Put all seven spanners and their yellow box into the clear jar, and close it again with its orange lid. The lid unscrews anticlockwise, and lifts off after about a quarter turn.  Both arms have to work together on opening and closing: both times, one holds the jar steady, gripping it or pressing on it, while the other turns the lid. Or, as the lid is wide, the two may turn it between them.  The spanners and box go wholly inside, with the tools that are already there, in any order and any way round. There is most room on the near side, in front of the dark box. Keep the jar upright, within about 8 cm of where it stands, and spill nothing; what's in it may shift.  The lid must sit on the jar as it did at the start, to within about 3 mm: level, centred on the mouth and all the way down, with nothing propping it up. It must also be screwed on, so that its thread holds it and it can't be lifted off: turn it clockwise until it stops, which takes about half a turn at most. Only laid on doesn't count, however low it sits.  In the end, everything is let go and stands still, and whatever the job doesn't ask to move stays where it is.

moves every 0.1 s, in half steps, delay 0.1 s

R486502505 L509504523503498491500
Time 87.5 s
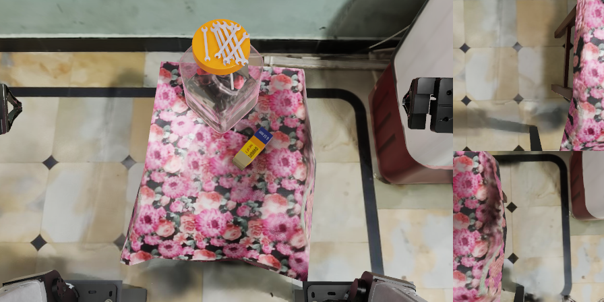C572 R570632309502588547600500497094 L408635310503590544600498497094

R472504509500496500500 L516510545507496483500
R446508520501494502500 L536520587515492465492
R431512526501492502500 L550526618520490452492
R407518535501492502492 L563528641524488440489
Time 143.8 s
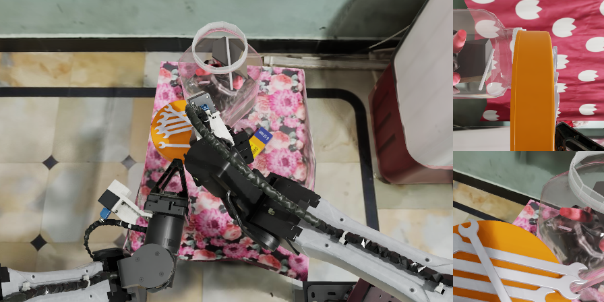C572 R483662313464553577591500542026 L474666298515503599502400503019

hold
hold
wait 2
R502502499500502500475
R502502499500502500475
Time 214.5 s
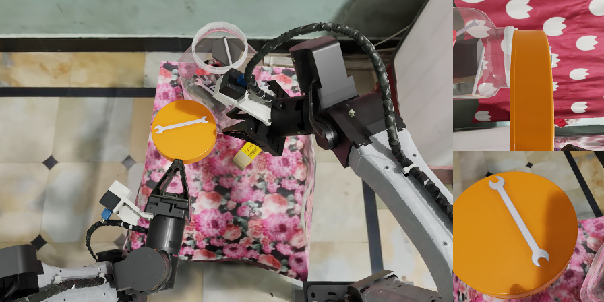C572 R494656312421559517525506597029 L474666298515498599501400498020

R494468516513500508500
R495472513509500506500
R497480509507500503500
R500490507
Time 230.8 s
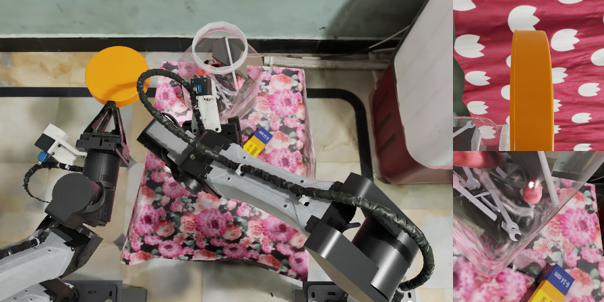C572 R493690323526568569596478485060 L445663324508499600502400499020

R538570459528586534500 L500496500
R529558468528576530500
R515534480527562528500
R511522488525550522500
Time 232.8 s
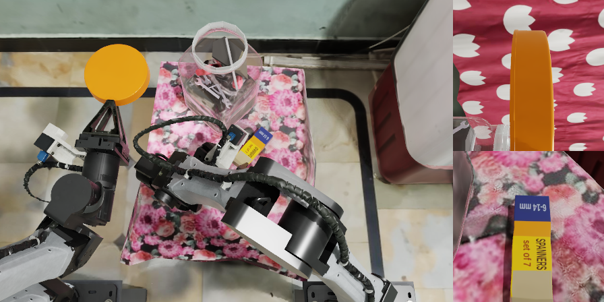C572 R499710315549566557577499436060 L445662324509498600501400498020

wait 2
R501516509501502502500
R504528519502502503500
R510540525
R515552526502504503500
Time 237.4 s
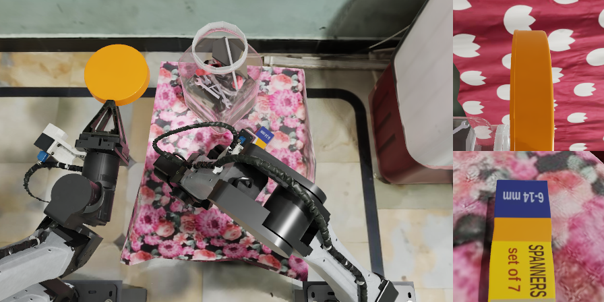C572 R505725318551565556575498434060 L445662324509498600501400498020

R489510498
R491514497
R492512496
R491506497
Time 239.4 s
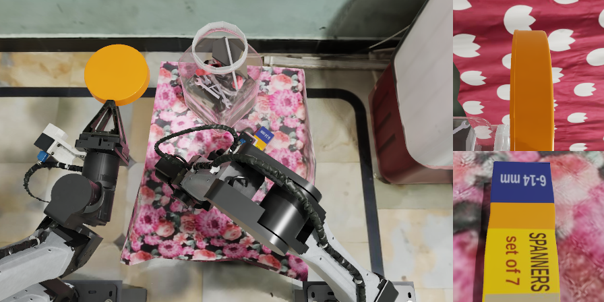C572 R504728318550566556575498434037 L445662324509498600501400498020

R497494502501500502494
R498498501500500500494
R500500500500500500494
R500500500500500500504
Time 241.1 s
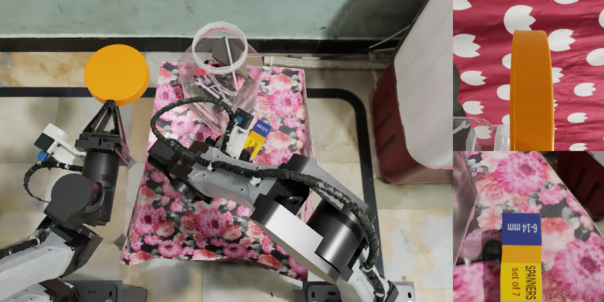C572 R505697319545566560586487450031 L445662324509498600501400498020

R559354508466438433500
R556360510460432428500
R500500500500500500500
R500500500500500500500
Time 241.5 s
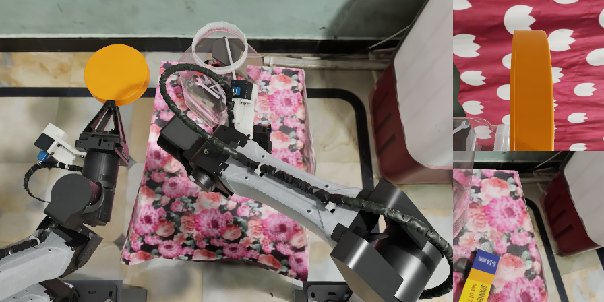C572 R512675320543563565590465475031 L445662324509498600501400498020

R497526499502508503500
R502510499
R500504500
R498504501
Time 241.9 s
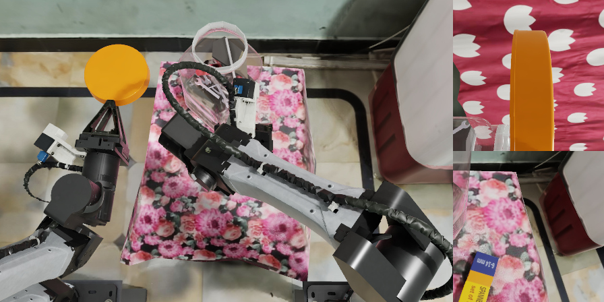C572 R511678320543564564590467472031 L445662324509498600501400498020

R487524506508508512514
R476542511519514524508
R465582509525522533517
R458614507527528540512
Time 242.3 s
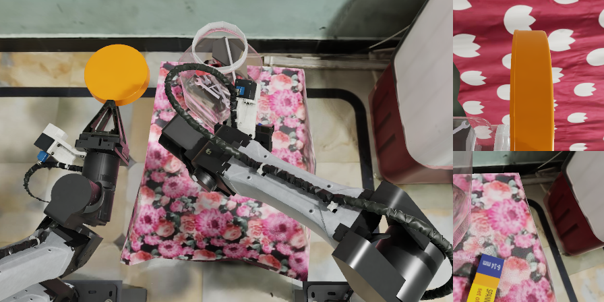C572 R510681320542563565591475466045 L445662324509498600501400498020

R456640503526530538517
R460648501528530537509
R466632499525526533505
R472616498521524527500
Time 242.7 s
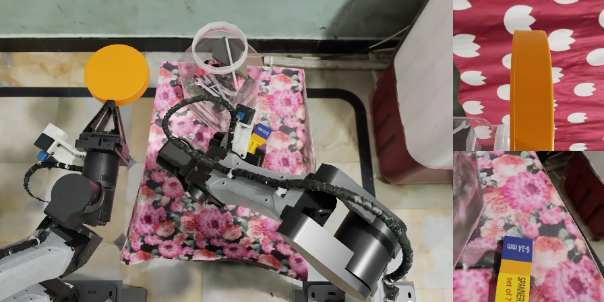C572 R506704318542564565588490454061 L445662324509498600501400498020

R482586498517516517500
R491568497511512509500
R494542499508506504500
R499526498506504501500
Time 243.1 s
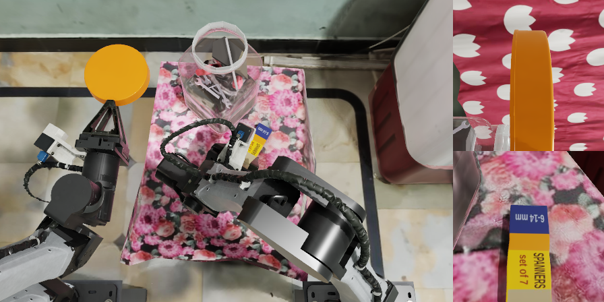C572 R504714317541564565586497448062 L445662324509498600501400498020

R500518500504504499500
R502516499
R502516499
R502516499
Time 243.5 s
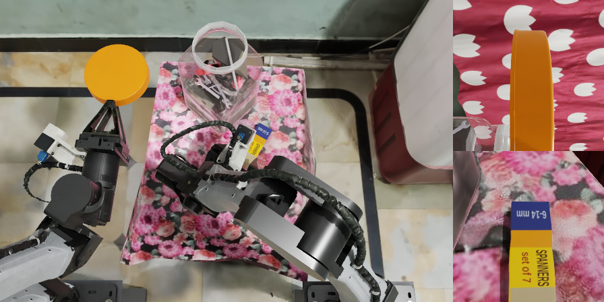C572 R503715317541564565585499447062 L445662324509498600501400498020

R503512501
R499504503
R498498504
R496496505
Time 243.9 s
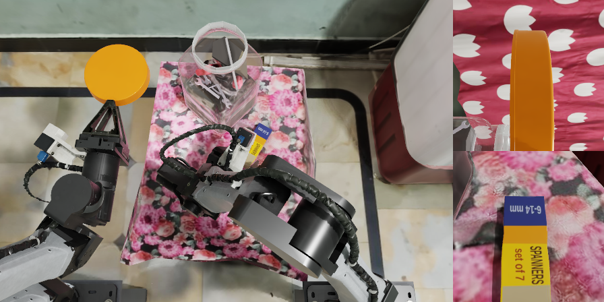C572 R504716317543563565585498447062 L445662324509498600501400498020

hold
hold
hold
hold
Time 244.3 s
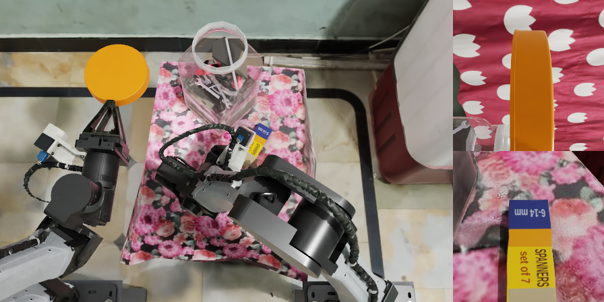C572 R504716318543562566585499447062 L445662324509498600501400498020

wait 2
R500508507501494502500
R501514516502490503500
R509526516502492503500
R514532513
R511536509500500500500
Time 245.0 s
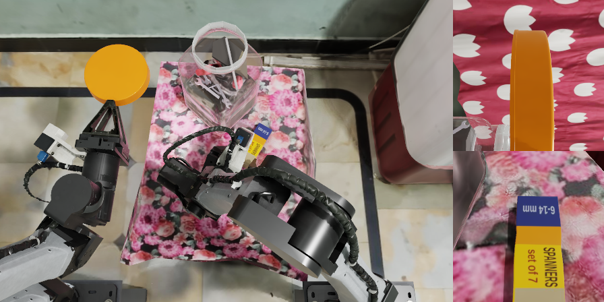C572 R503719319538562569587501450062 L445662324509498600501400498020

R513540505
R513538501
R513532501
R513524501499500498500
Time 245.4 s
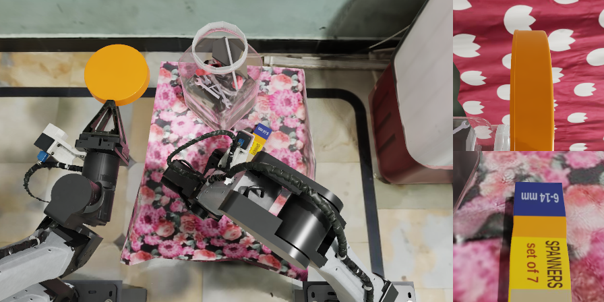C572 R503725319539562568587501450062 L445662324509498600501400498020

R514522500
R516518499
R516514499497502495500
R516510499497502495500
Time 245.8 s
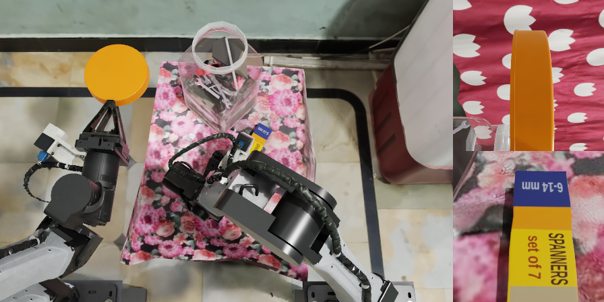C572 R503727319539562569587501450062 L445662324509498600501400498020

R514506500
R513502501
R513500501
R513500501
R512500499
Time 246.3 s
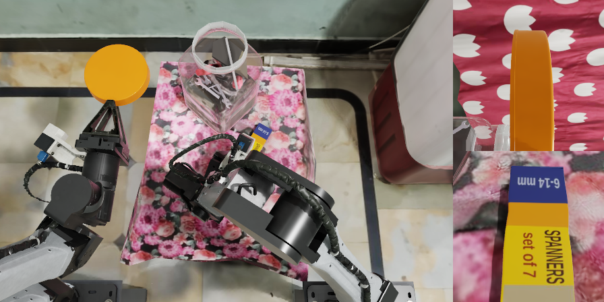C572 R504728319539562568587500450062 L445662324509498600501400498020

R509500499
R506500498
R503500498
hold
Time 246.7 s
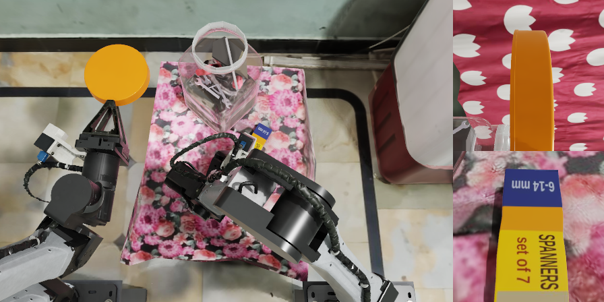C572 R505728319540562567586499449062 L445662324509498600501400498020

hold
hold
R502500499500500500467
R502500499500500500467
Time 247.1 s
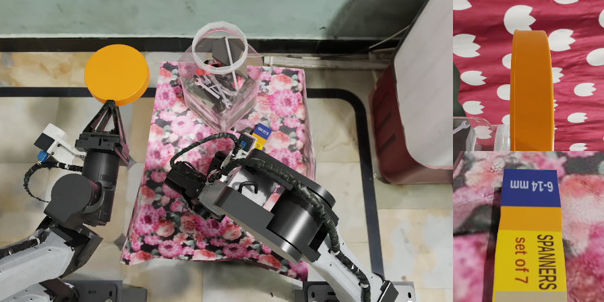C572 R505728319540562567586499449047 L445662324509498600501400498020

R502500499500500500482
R500500500500500500493
R500500500500500500493
R498500501500500500492
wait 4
R503490498499500498490
R507480495497500495490
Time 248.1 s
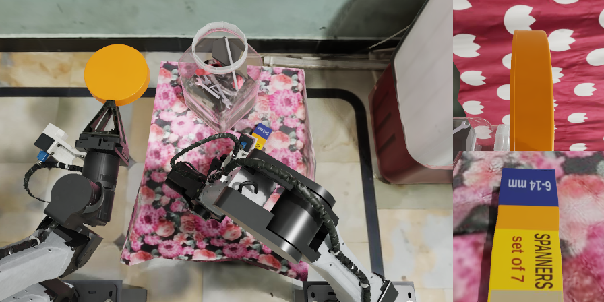C572 R505728319541562567586498449037 L445662324509498600501400498020

R510458493494498492490
R508438494493496490490
R513400498489488484490
R520374501486482476490
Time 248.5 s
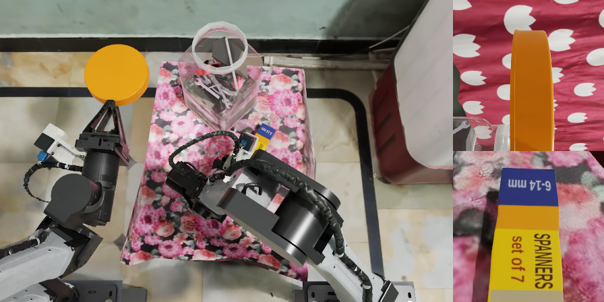C572 R507722317543562566587491451037 L445662324509498600501400498020

R536352502478470462490
R550344502471462447490
R559342501463452436490
R562344501458446429490
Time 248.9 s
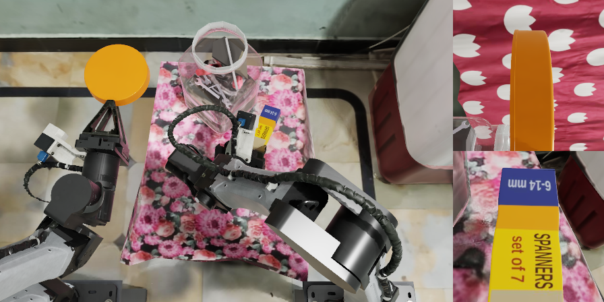C572 R512699319545560566590470467037 L445662324509498600501400498020

R551348506454440427490
R536348514452434426490
R520356522452432431490
R513368525451430432490
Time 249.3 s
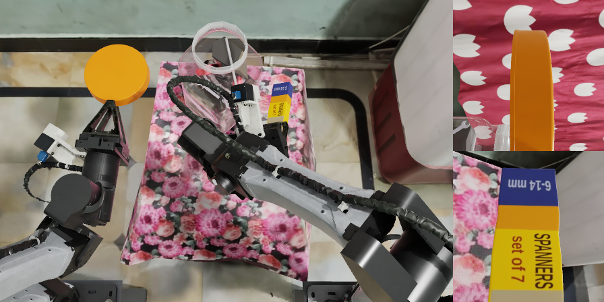C572 R519676322546559566578438501037 L445662324509498600501400498020

R502382530450428435490
R491394533450426438490
R480404538450424442490
R471412539453424445490
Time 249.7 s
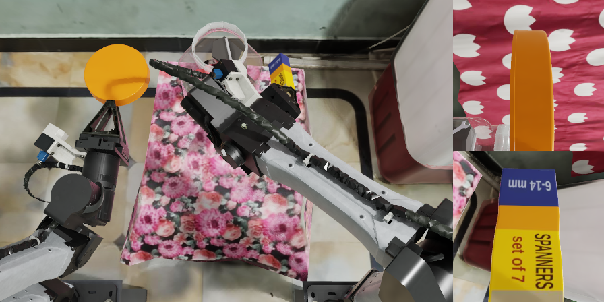C572 R520659328544560567548421539037 L445662324509498600501400498020

R465424544454422444490
R458438548455420441490
R452456550455420441490
R449460552456418440490
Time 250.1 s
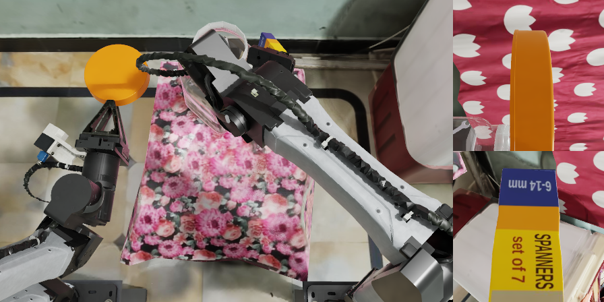C572 R516646336538561569507424564037 L445662324509498600501400498020

R444464553460418442490
R443466551463418443490
R442474550466418443490
R442480550466420443490
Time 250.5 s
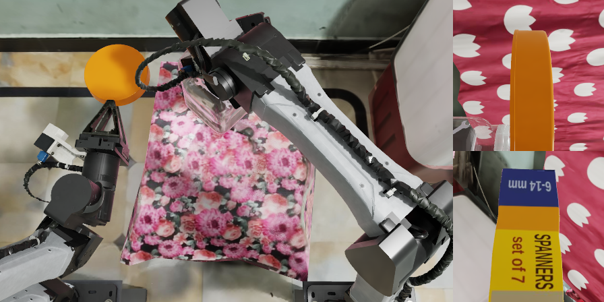C572 R509640345531564570461441571037 L445662324509498600501400498020

R445488543470428450490
R448492538475436457490
R458496527481446465490
R463496523483454473490
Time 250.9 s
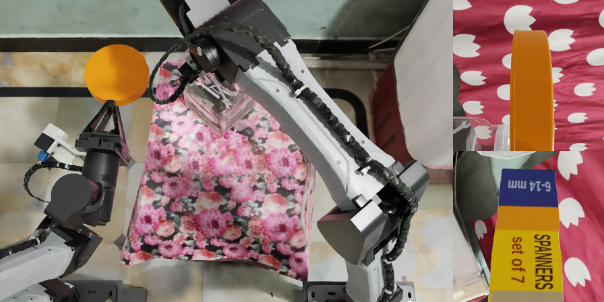C572 R503639352527565571429464560037 L445662324509498600501400498020

R468494520490466485490
R469492519495476493490
R475496513497484499490
R478496508498490504490
